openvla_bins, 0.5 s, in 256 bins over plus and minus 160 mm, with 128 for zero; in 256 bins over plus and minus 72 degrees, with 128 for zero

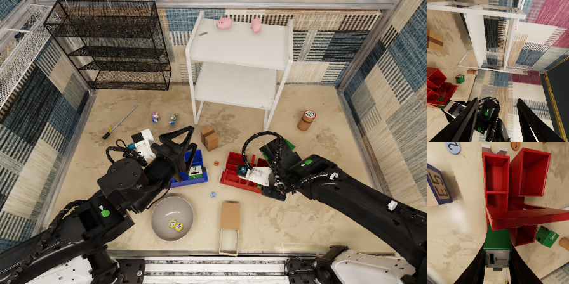R 169 129 692, -11 26 96, 27 -92 28, 34. L -55 -6 522, 57 -67 47, -4 -60 -80, 59. Camera 744, -1 -52 -86

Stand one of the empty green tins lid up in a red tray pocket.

126 127 136 115 133 125 61 128 128 128 128 128 128 162
